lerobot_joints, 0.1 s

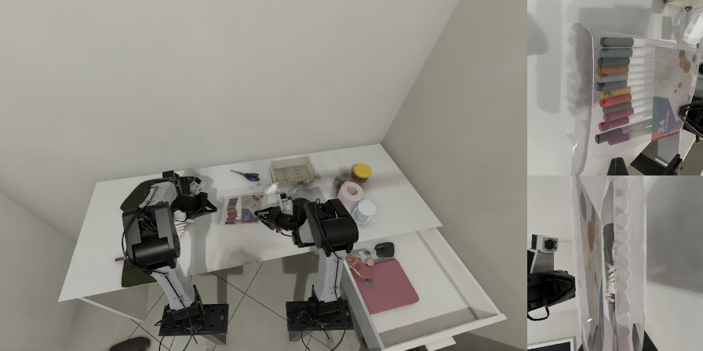R joints 8 112 30 58 -58 66, 339 -8 78, 37 91 -21, -3 -22 -98, 25. L joints 14 104 71 -55 46 8, 349 163 112, 20 -69 -70, 1 -71 71, 0. Camera -122 0 883, 64 -3 -77, -3 -100 2
{"right_j1.pos": 8.3, "right_j2.pos": 111.9, "right_j3.pos": 29.8, "right_j4.pos": 58.3, "right_j5.pos": -57.8, "right_j6.pos": 66.1, "right_grip.pos": 27, "left_j1.pos": 14.3, "left_j2.pos": 104.1, "left_j3.pos": 70.8, "left_j4.pos": -54.7, "left_j5.pos": 46.1, "left_j6.pos": 7.8, "left_grip.pos": 0}

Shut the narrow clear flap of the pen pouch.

{"right_j1.pos": 7.5, "right_j2.pos": 114.0, "right_j3.pos": 30.2, "right_j4.pos": 61.1, "right_j5.pos": -62.7, "right_j6.pos": 67.1, "right_grip.pos": 0, "left_j1.pos": 13.4, "left_j2.pos": 103.9, "left_j3.pos": 70.3, "left_j4.pos": -53.5, "left_j5.pos": 46.0, "left_j6.pos": 6.3, "left_grip.pos": 0}
